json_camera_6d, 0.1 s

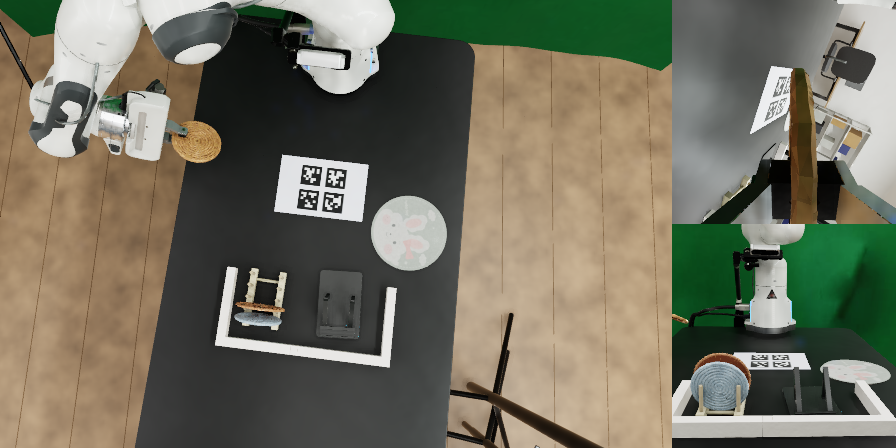R -340 -195 1164, 93 18 32, 37 -43 -82, 9. Camera 1242, 0 -17 -99
{"arm": {"position": [-0.340, -0.195, 1.164], "rotation": [0.011, -0.882, 0.471, 0.371, -0.434, -0.821], "gripper": 0.009}}

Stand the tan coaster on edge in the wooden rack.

{"arm": {"position": [-0.316, -0.174, 1.142], "rotation": [-0.121, -0.848, 0.516, 0.447, -0.511, -0.734], "gripper": 0.000}}
